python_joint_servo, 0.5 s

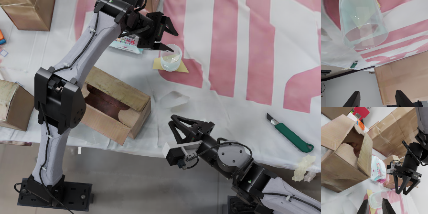R joints 55 58 22 27 3 -53, 201 -21 195, 59 79 -18, 57 -25 78, 19. L joints -22 132 127 -59 43 -105, 449 3 160, 2 -74 -67, 95 -20 25, 48. Camera -5 10 978, 30 1 -96, 8 -100 2
right.servo_j([0.968, 1.014, 0.377, 0.469, 0.051, -0.921])
right.gripper.move(0.019)
left.servo_j([-0.389, 2.302, 2.211, -1.033, 0.750, -1.825])
left.gripper.move(0.048)

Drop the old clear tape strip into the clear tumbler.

right.gripper.move(0.020)
left.servo_j([-0.357, 2.321, 2.404, -1.263, 0.764, -1.762])
